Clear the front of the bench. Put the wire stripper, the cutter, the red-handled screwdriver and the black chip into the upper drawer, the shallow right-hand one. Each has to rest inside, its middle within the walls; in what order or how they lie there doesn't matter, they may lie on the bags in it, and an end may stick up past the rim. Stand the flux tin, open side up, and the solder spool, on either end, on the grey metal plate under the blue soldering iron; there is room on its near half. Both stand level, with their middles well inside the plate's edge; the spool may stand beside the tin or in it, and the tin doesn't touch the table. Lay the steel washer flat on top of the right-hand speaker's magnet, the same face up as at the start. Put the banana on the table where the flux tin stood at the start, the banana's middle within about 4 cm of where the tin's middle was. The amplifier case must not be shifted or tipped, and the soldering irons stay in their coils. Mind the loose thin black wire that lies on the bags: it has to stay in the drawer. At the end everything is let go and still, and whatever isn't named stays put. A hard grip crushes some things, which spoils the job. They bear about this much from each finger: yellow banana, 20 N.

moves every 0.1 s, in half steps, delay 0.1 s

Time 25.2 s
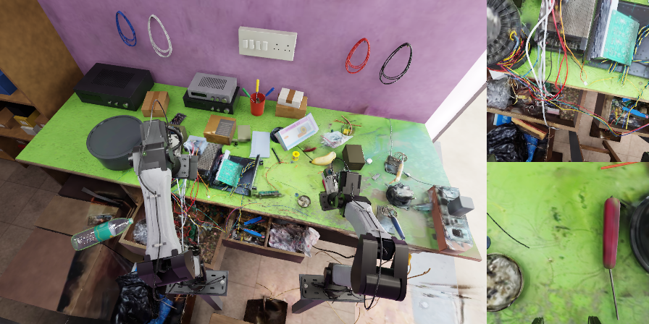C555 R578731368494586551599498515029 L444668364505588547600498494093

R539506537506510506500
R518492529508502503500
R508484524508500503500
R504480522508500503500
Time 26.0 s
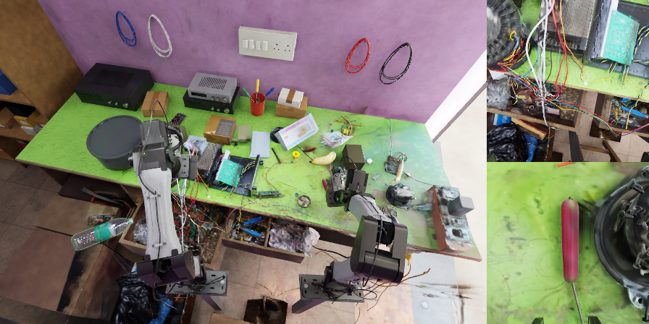C555 R582733372495585552599499511029 L444668364505588547600498494093

R501490510
R500496504
hold
hold
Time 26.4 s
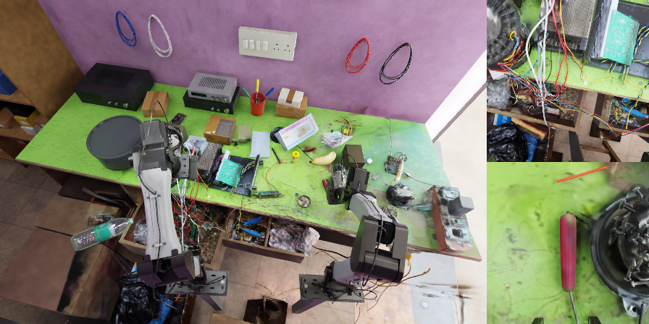C555 R582732373495584554599499511029 L444668364505588547600498494093

hold
R499514512
R496526522
R492538525
R492540523
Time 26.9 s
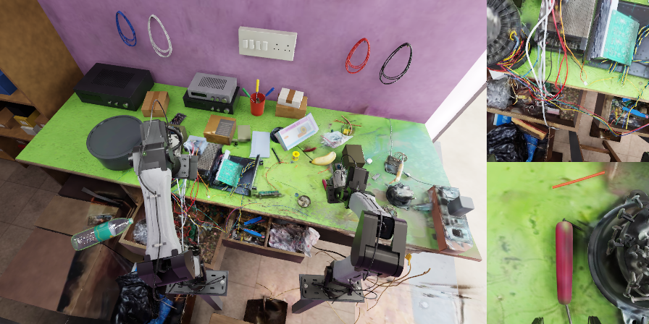C555 R583735376495584554599499510029 L444668364505588547600498494093

R490538523
R489536521
R489530517
R491526513
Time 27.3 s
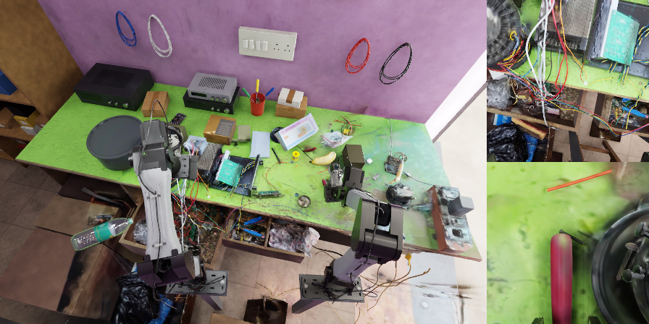C555 R583741380494584554599500510029 L444668364505588547600498494093

R492516507
R494508502
R494506498
R492506499
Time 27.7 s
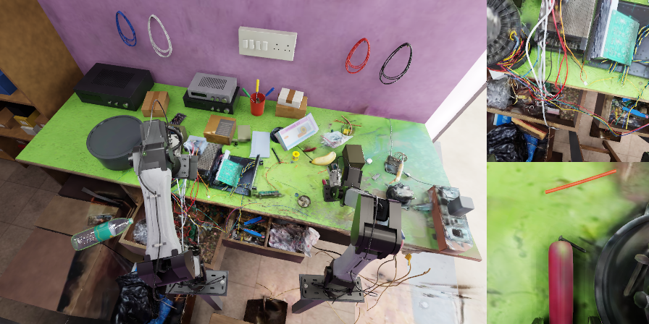C555 R583743381494584555599500510029 L444668364505588547600498494093

R492506499
R492506499
R496506498
R498506496
R498504496
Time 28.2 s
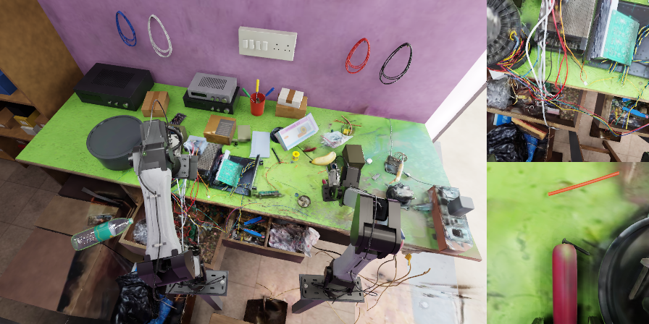C555 R582743382495584555599500510029 L444668364505588547600498494093

R498504496
R498504496
R498504496
R498504496
R498504496
R498504496
R498504496
R498504496
R498504496498500500471
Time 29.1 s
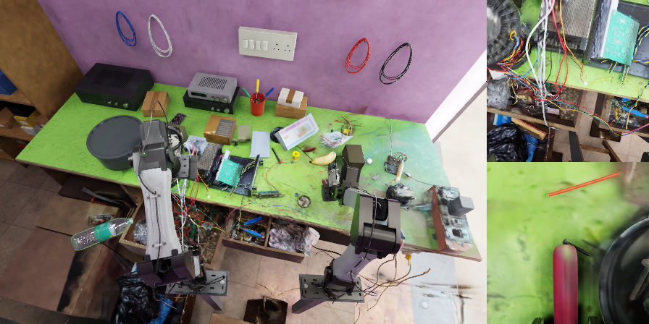C555 R582743382495584555599499510029 L444668364505588547600498494093

R500504496498500500471
R506504496498502500488
R506504496498502500488
R506504496498502500488
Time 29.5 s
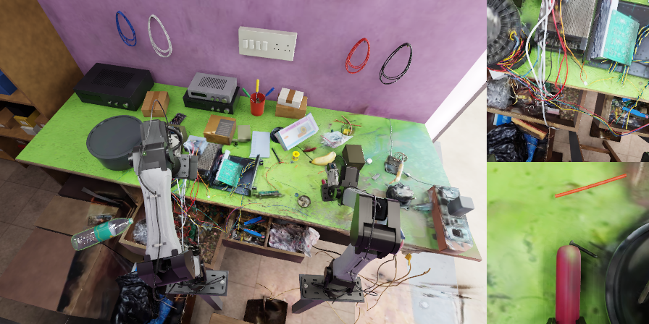C555 R581743382494584554599500511013 L444668364505588547600498494093

R506504496
R506504496
R504504496
R502504496
R502504498
R502502498
hold
R500478498
R498454496
R492402495
R488352499510500497490
R465346486518478495490
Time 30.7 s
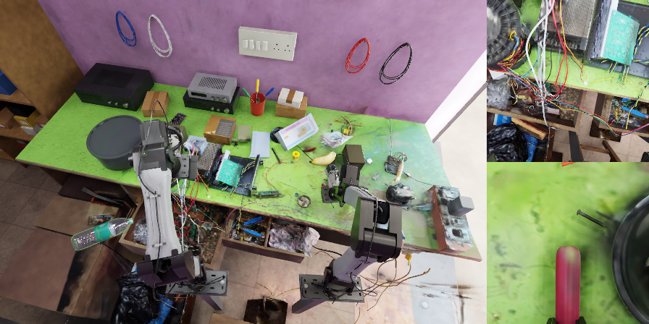C555 R580738374494590542600503509013 L444668364505588547600498494093

R436360471524454492490
R405418433515430491490
R390462414511414489490
R382494392507408487490
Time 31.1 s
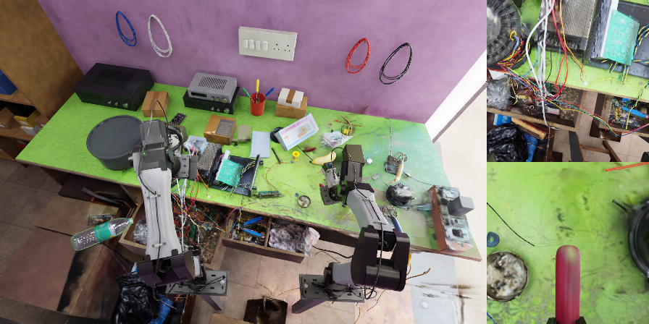C555 R570725363487590541594498533013 L444668364505588547600498494093

R384506386505406488490
R386508388509406489490
R388514390511408489490
R403550405514414493490
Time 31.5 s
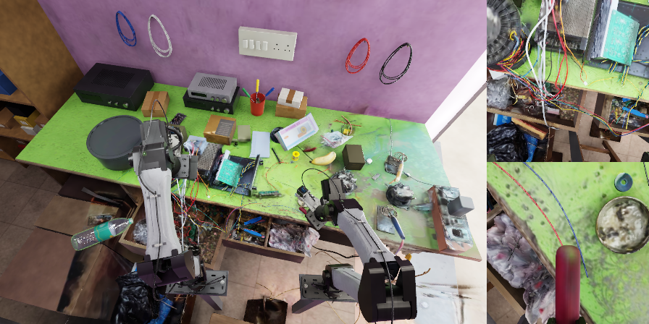C555 R552730343477593527567495574013 L444668364505588547600498494093

R420582423514422495490
R448614452514440499490
R466628470512450503490
R479618483506464504490
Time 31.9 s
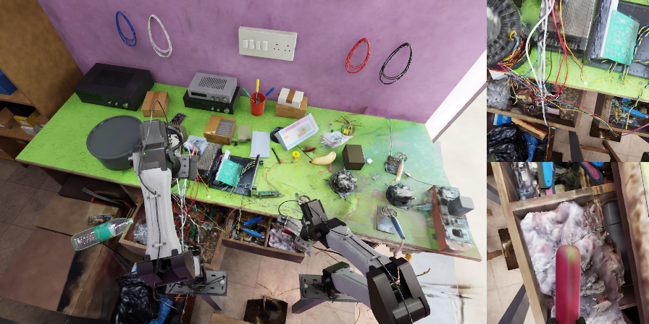C555 R542749336471592525539487591013 L444668364505588547600498494093

R479600485502470504490
R474578500504478506490
R474572506505482508490
R476554504503486508490
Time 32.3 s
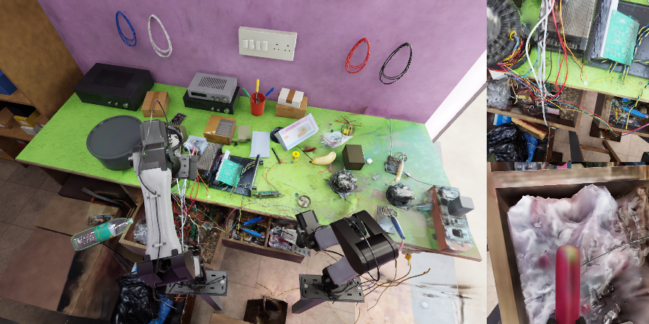C555 R541766336469592524531486594013 L444668364505588547600498494093

R480536499500490506490
R488516501502492502490
R492508499500494500490
R494504496
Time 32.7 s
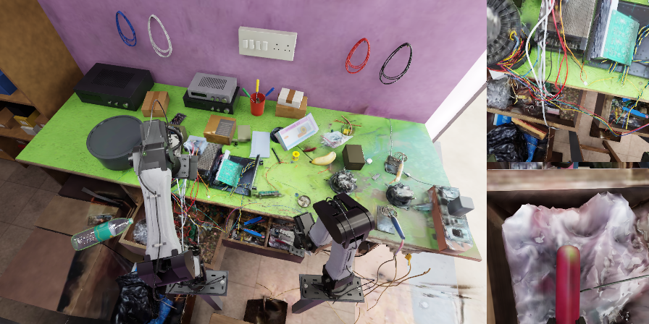C555 R539770337466591524529486595013 L444668364505588547600498494093

R494504496
R494504498502494500519
R494504496500494500519
R494502496500494500514
